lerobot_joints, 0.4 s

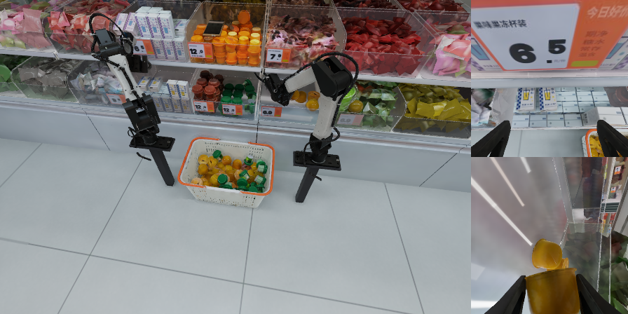R joints 43 96 50 -11 57 -30, 352 -263 490, 79 -41 -46, 35 -32 88, 56. L joints 41 40 65 -67 34 26, 192 442 686, 83 -2 -55, -2 -100 1, 94. Camera -677 -130 1198, 62 10 -78, 15 -99 -1
{"right_j1.pos": 43.3, "right_j2.pos": 95.9, "right_j3.pos": 50.1, "right_j4.pos": -11.5, "right_j5.pos": 57.1, "right_j6.pos": -30.0, "right_grip.pos": 60, "left_j1.pos": 40.8, "left_j2.pos": 40.2, "left_j3.pos": 64.7, "left_j4.pos": -66.7, "left_j5.pos": 34.0, "left_j6.pos": 26.1, "left_grip.pos": 100}

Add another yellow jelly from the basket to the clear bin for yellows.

{"right_j1.pos": 41.6, "right_j2.pos": 98.5, "right_j3.pos": 48.4, "right_j4.pos": -3.5, "right_j5.pos": 51.3, "right_j6.pos": -31.9, "right_grip.pos": 59, "left_j1.pos": 40.8, "left_j2.pos": 40.2, "left_j3.pos": 64.7, "left_j4.pos": -66.7, "left_j5.pos": 34.0, "left_j6.pos": 26.1, "left_grip.pos": 100}
